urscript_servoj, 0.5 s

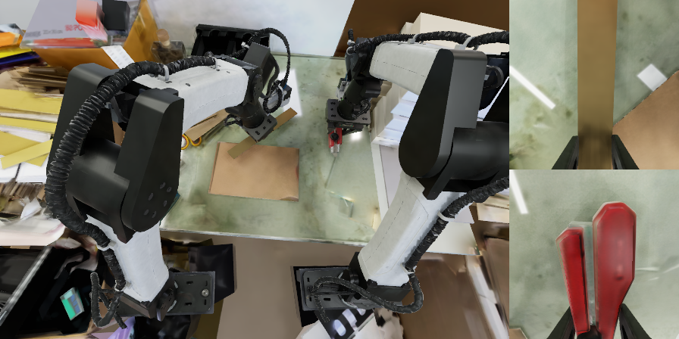R joints -5 122 87 -56 0 3, 391 -234 27, -1 0 -100, -14 -99 0, 39. L joints -27 118 84 -42 9 22, 382 -20 44, 15 -24 -96, -76 -64 4, 29. Camera 52 8 569, 39 -2 -92, -3 -100 0
servoj([-0.0928, 2.1223, 1.5250, -0.9848, -0.0024, 0.0522]) # right
rq_move(149) # right
servoj([-0.4651, 2.0648, 1.4712, -0.7329, 0.1488, 0.3812]) # left
rq_move(177) # left

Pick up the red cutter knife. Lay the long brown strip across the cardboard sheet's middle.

servoj([-0.0678, 2.1204, 1.5595, -1.0307, 0.0087, -0.9383]) # right
rq_move(255) # right
servoj([-0.5523, 1.7920, 1.1495, -0.5689, -0.0585, -0.1691]) # left
rq_move(190) # left
